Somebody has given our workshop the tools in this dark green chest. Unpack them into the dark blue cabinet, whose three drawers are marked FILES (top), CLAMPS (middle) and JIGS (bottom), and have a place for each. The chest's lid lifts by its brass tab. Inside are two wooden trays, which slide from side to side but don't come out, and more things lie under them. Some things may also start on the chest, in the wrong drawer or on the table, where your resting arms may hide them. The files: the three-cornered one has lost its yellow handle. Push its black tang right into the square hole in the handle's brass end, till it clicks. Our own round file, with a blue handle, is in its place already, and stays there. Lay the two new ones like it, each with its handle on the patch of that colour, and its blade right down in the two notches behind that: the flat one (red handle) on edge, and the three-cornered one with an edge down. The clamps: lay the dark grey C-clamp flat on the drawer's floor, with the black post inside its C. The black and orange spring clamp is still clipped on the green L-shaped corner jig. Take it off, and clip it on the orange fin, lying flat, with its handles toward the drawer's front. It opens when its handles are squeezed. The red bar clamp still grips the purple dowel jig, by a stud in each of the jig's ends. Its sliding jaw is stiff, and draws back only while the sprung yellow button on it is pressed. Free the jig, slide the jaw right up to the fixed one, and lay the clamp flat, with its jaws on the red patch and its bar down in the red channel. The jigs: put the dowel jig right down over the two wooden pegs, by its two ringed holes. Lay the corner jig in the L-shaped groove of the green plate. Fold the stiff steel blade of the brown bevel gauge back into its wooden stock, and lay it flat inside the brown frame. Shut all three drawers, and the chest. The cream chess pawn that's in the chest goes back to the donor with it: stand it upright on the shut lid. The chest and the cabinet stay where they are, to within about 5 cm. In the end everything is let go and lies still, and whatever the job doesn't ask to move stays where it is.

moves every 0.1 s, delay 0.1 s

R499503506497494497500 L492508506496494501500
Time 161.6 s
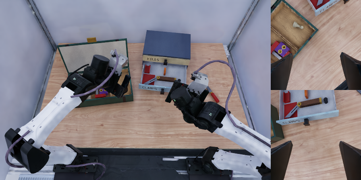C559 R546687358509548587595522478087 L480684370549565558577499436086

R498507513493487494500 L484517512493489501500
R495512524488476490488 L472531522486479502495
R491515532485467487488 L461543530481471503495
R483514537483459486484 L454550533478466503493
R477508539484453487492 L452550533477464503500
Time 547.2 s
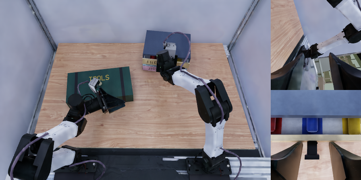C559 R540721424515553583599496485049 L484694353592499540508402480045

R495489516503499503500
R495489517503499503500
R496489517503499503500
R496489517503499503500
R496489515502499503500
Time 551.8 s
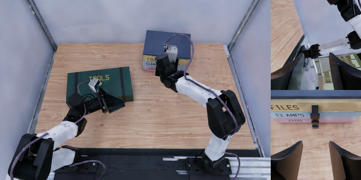C559 R537710409513551585599499485049 L484694353592499540508402480045

R499500501
R498499502
R498499503
R498499503
R498499502
R498499502
R498499502
R498499502
R498499502
R498499502
R498499502
R498499502
R498499502
R499499502
R499499502
R499499502
R499500502
hold
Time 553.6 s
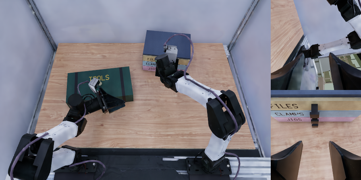C559 R537710409513551585599499485049 L484694353592499540508402480045

hold
hold
hold
hold
hold
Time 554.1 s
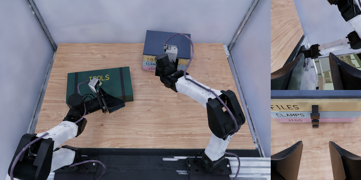C559 R537709410513551585599499485049 L484694353592499540508402480045

done
